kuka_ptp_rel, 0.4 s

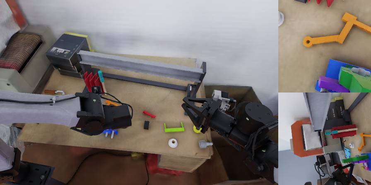R joints 34 64 26 30 -23 91, 260 -139 212, 53 84 -14, -15 -6 -99, 25. L joints -64 102 72 -63 -34 -82, 221 166 87, 49 29 -82, 31 -94 -14, 0. Camera -49 -39 673, 57 10 -81, 17 -99 0

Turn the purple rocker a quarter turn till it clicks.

R: GRIP(25.6)
L: PTP_REL {A1 0.21, A2 -0.13, A3 -1.05, A4 0.55, A5 0.17, A6 0.52}
